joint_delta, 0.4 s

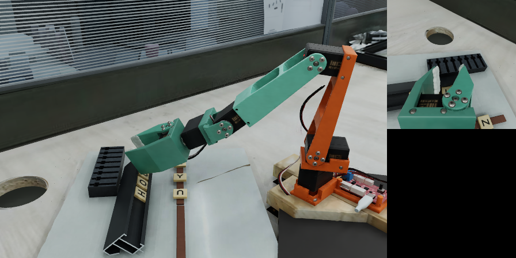R joints -1 -13 49 -14 -76, 223 -1 67, 88 0 -48, 6 -99 12, 23. Camera 53 400 298, 21 -88 -42, -97 -23 -1

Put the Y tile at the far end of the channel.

R511434560509503497
